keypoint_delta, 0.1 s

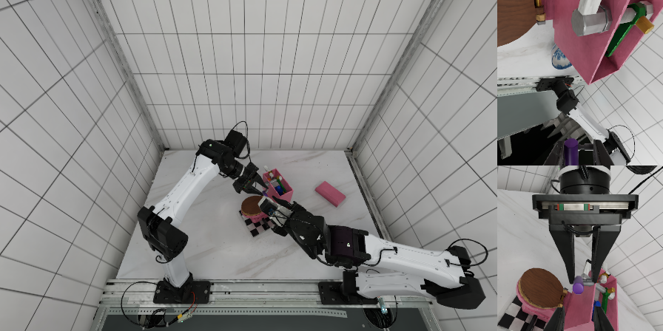R 74 556 316, -48 30 82, 62 -55 56, 26. L 47 583 383, 74 66 -15, 61 -56 56, 24. Camera 882, 0 76 64, 100 0 0

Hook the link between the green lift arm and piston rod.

R497501506498505496504500501 L500500500485514487515487514
